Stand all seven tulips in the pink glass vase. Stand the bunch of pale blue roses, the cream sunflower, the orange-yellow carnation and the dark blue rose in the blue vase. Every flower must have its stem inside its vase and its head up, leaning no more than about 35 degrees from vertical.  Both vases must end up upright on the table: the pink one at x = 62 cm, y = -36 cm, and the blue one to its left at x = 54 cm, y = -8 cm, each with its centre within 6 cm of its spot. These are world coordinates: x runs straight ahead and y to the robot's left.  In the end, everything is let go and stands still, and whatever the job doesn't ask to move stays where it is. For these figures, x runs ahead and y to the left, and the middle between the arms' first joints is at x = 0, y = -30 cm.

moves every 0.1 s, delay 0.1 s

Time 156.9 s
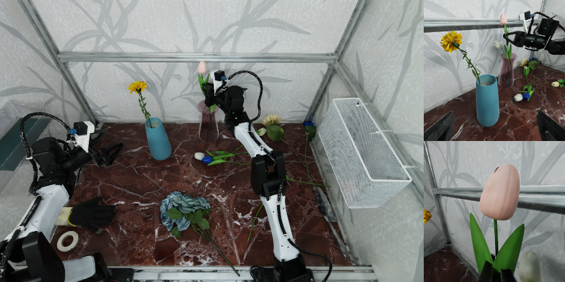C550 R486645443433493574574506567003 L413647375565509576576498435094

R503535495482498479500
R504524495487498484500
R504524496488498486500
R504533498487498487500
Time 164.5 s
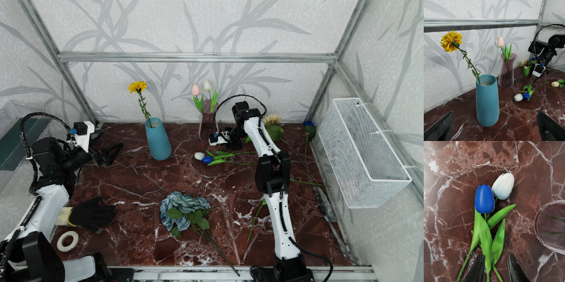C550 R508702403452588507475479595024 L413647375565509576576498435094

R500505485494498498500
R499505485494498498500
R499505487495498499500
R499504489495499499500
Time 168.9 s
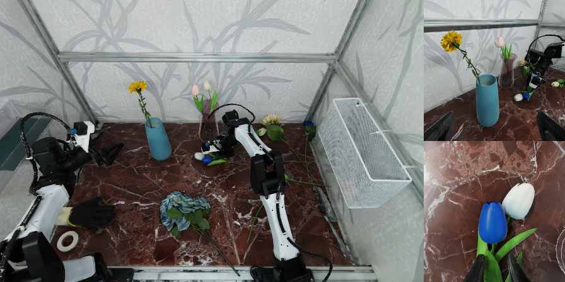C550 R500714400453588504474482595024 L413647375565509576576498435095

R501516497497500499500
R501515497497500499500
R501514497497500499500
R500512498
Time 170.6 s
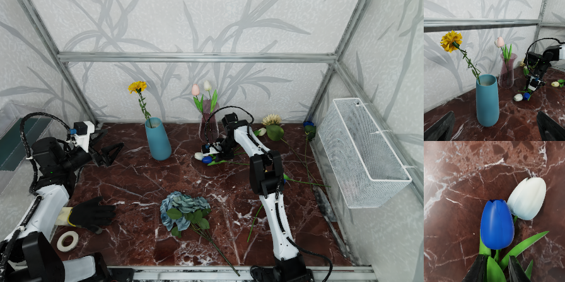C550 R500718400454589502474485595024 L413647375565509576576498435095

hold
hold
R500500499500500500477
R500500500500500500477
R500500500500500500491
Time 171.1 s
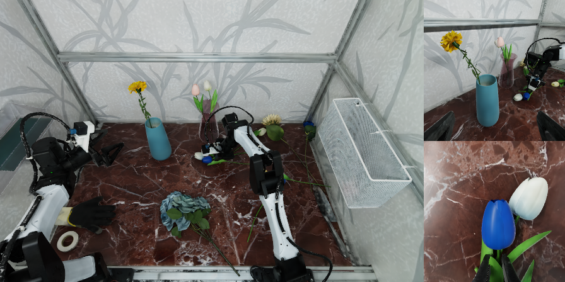C550 R500717400454589502474485595003 L413647375565509576576498435095

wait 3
R500499499
R500497499
R500491499
R500485499
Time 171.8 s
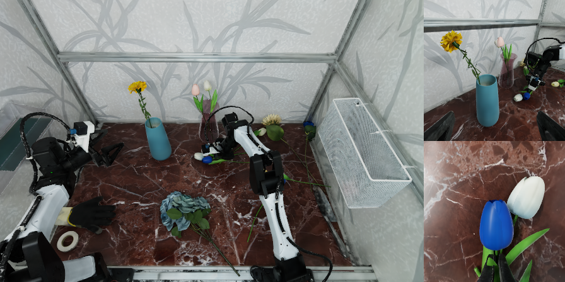C550 R500717399454589502474485595003 L413647375565509576576498435095

R500471495
R500461490
R500451485
R499438483
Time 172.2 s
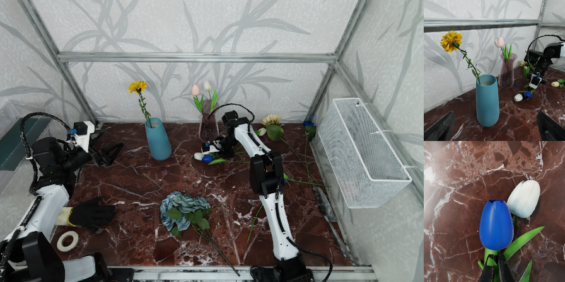C550 R501713397456590498474489596003 L413647375565509576576498435095

R498439489504500502499
R499448493505500502499
R500462496504500502499
R500474498503501502499
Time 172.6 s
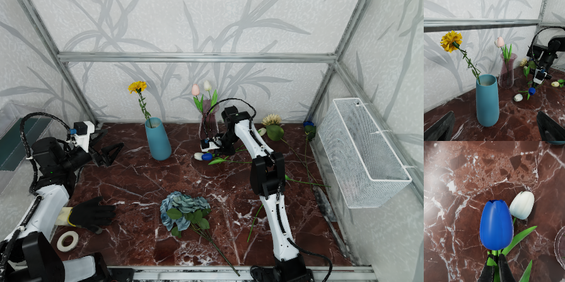C550 R500704395455589499473488596002 L413647375565509576576498435095

R500478498503501502499
R499479499503501502499
R499481499503500502499
R499484500503500502499
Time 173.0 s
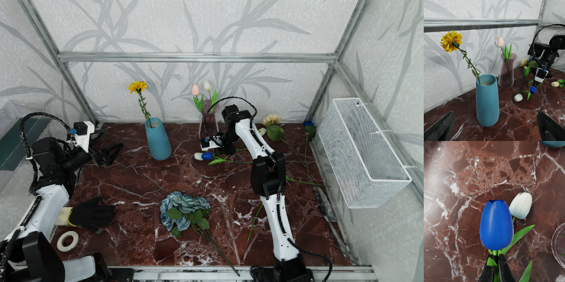C550 R500701395455589500474487596002 L413647375565509576576498435095

R499490500
R499496500
hold
R499504500
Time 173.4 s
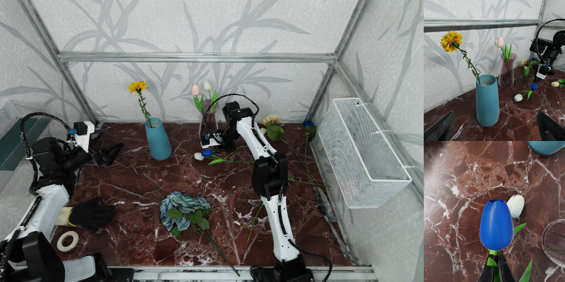C550 R500698395454589502474484595002 L413647375565509576576498435095

R499504500
R499503500
R499503500
R500504500
R500504500
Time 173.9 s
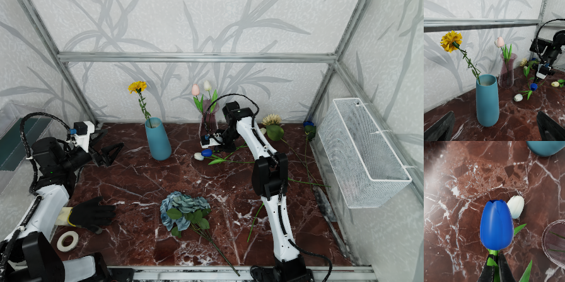C550 R500697395454589502474484595002 L413647375565509576576498435095

R500504500
R500503500
R500503500
R500503501
R500500501501501501499
R500496502502503502499
R501485504504507505499
R500466509509510509499
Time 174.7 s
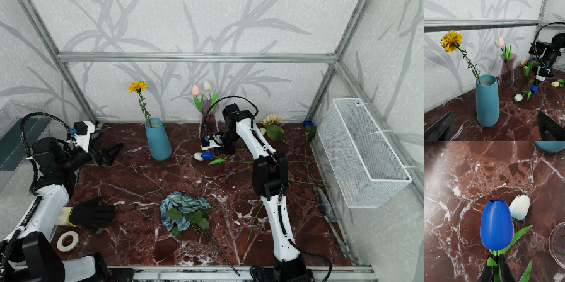C550 R500702393454589499476489596002 L413647375565509576576498435095

R498445514515514514499
R498433519519516517499
R499432522520519518499
R499435524520520519499
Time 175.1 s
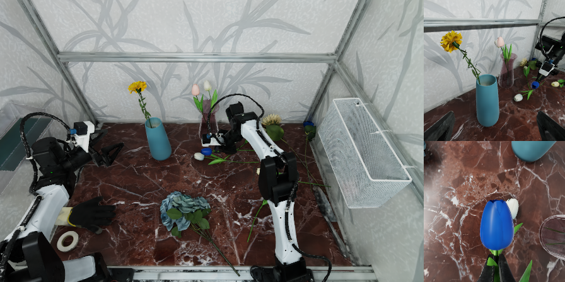C550 R500689394445582515491477597002 L413647375565509576576498435095

R498440524518520519499
R498441524518520519499
R498438525519520519499
R500435525519521519499
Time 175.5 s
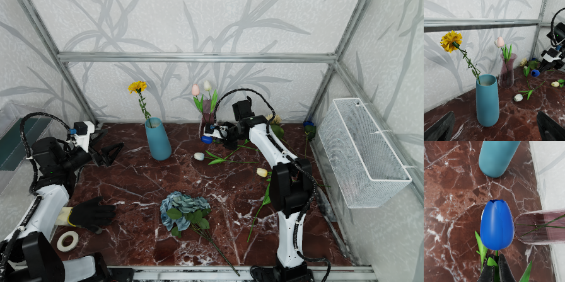C550 R500678396438571535514466593002 L413647375565509576576498435095

R501431525520521520499
R502430525521522519499
R504431524521523519499
R505430524521523519499
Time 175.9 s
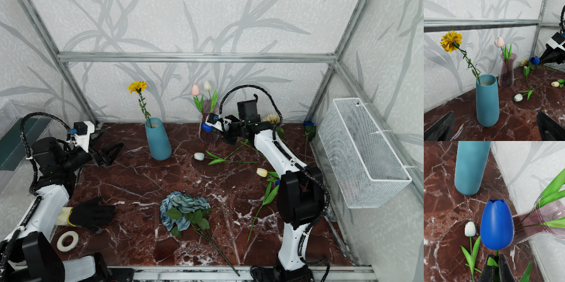C550 R500665400436555554537460584002 L413647375565509576576498435095

R505429524521524519499
R504427522521523519499
R504426520522524519499
R507425518522524519499
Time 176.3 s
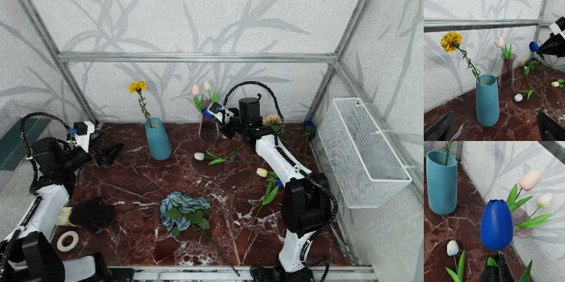C550 R500652405441538571557457570002 L413647375565509576576498435095

R509424517522525520499
R511422516522525520499
R512422514522525521499
R514420513522526521499
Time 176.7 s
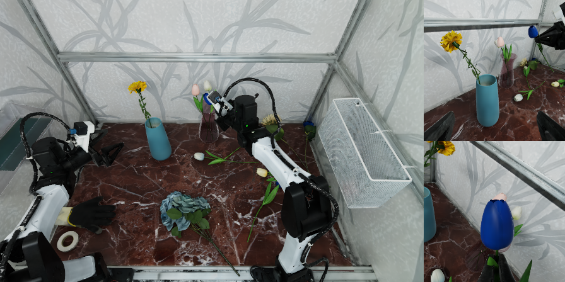C550 R499640409451521585574459553002 L413647375565509576576498435095

R515416512523526522499
R515426509520521518499
R516428509520521518499
R516435511518522518499
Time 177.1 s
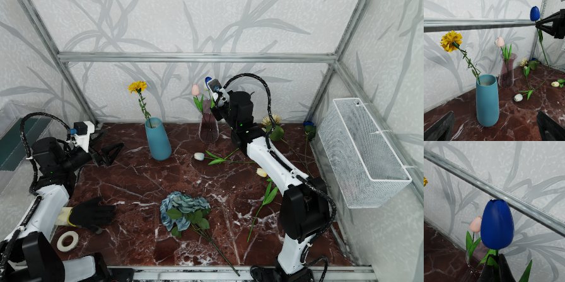C550 R500625411465503594587464534002 L413647375565509576576498435095

R514434512519524520499
R513435512519525521499
R515439511518525522499
R517441511518525522499
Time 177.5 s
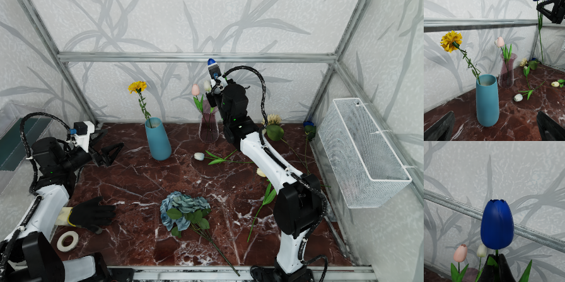C550 R499610415482486597596474513002 L413647375565509576576498435095

R518443511519525523499
R513459517520520521499
R509476520519515518499
R506491520517511515499
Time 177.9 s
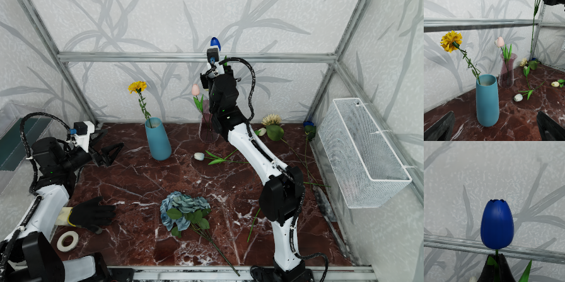C550 R500597421502468595599489495002 L413647375565509576576498435095

R505497517514508512499
R506494511514506510499
R508487505513506510499
R509484501513505509499
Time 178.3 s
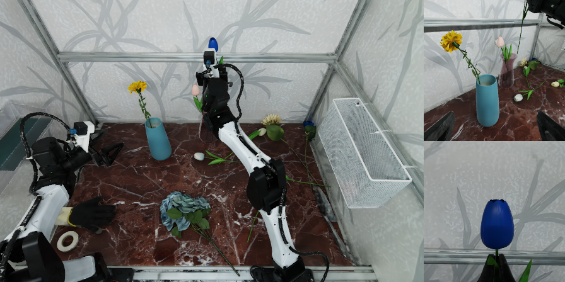C550 R497602428507461592600496491002 L413647375565509576576498435095

R509486501512505508499
R508492502510505507499
R506496504508504506499
R505500505507504505499
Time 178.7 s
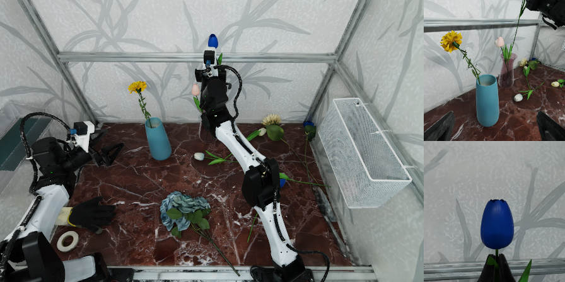C550 R497599429509454588600501491002 L413647375565509576576498435095

R506499503506504504499
R508497501505504504499
R509496499504504504499
R510493497504504504499
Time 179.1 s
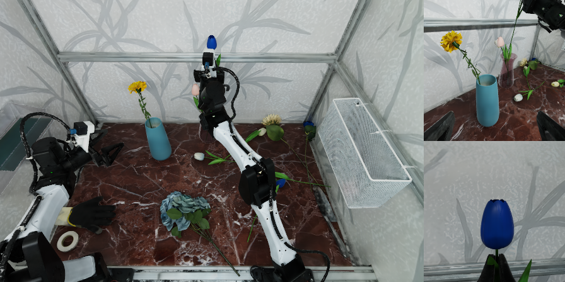C550 R496600431509453588600502491002 L413647375565509576576498435095

R509494498504504503499
R509496498504504503499
R508497499503504503499
R507500500501503502499
